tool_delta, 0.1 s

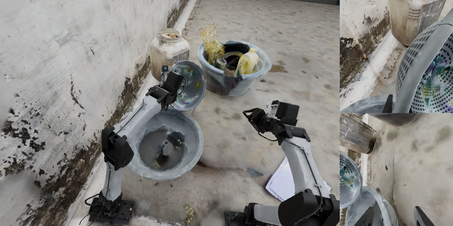R 393 607 494, -28 56 78, 67 69 -26, 51. L -13 567 645, -14 48 87, 99 2 15, 11. Camera 895, 2 77 64, 100 -3 0

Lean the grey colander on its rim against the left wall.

R514529477493501510501 L509473534519506502489
